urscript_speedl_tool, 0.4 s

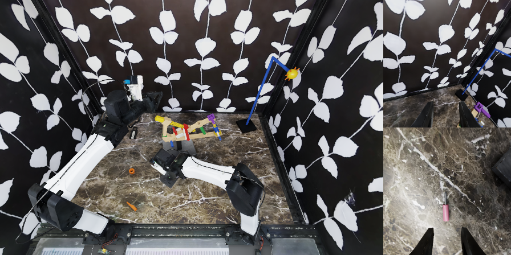R -102 807 344, -28 94 19, 53 -1 85, 35. L -136 462 554, 57 6 82, 77 -38 -51, 32. Camera 892, 1 77 64, 100 -1 0

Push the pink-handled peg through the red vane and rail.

speedl(in_tool([-0.002, -0.001, 0.002, 0.00, -0.01, 0.00]), a=5) # right
rq_move(162) # right
speedl(in_tool([-0.142, -0.113, -0.111, -0.53, -0.25, 0.58]), a=5) # left
rq_move(167) # left
